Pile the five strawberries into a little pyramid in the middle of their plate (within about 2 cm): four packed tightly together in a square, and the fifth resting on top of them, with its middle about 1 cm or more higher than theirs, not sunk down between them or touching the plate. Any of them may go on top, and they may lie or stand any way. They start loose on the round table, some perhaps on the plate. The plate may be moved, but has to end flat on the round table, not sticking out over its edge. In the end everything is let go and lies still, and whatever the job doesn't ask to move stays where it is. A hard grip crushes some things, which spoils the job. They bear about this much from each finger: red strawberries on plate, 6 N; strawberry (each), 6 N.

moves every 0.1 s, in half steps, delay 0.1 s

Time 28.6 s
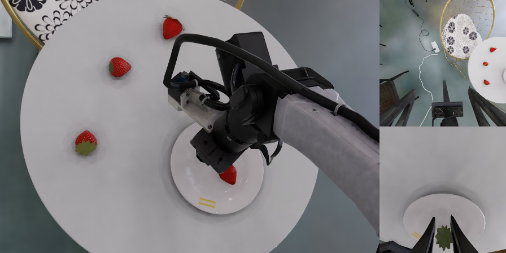C566 R555673300491600501568505573025 L438600343515588546595500470092

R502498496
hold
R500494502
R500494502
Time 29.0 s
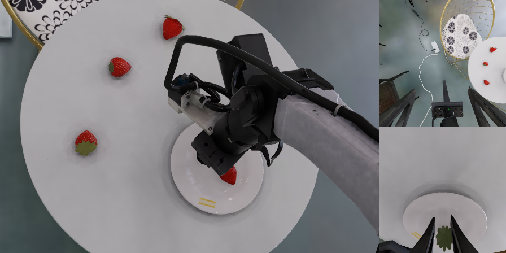C566 R555674300491600500568506573025 L438600343515588546595500470092

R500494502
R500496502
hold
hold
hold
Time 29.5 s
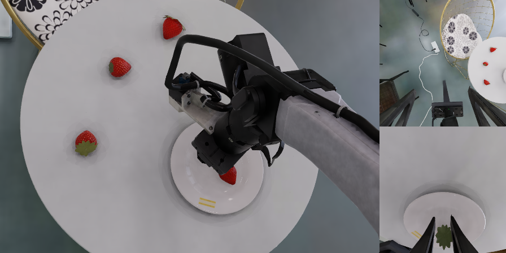C566 R555673300491600501568506573025 L438600343515588546595500470092

R503492508502506500523
R506486515504512500523
R516472541504532502510
R525460564508548501500
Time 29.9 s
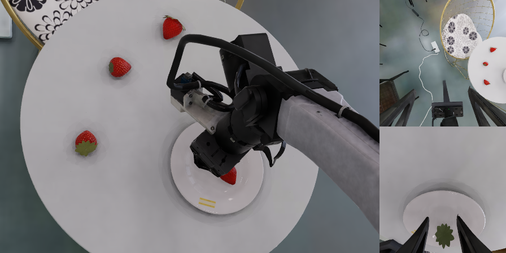C566 R556673300491600500570506572047 L438600343515588546595500470092

R540452596510570501500
R551456605506584499500
R565466606502594500500
R573472603502598498500
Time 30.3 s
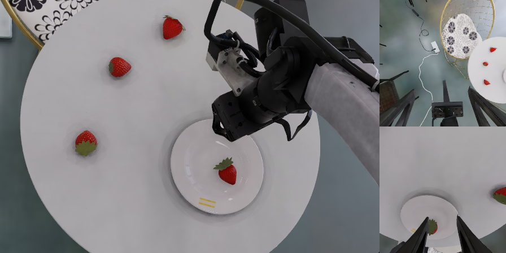C566 R563664313491599507589505545047 L438600343515588546595500470092

R583478598502600498500
R588484595502602498500
R585494582502594498500
R580504568500584498500
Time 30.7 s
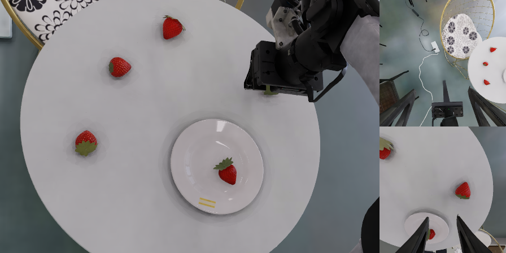C566 R577660328494599512600506498047 L438600343515588546595500470092

R553520545496558496500
R529532529494536497500
R512528517494520497500
R508516515498512496500
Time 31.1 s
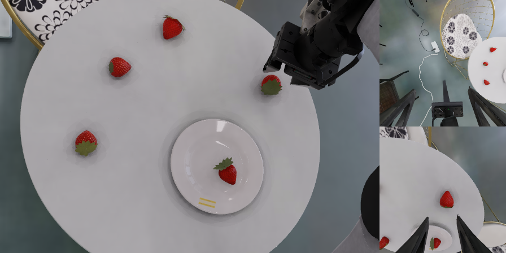C566 R584662334496599511595507471047 L438600343515588546595500470092

R508506515499508494500
R508504515499506494500
R508504515501506494500
R508506515501506494500
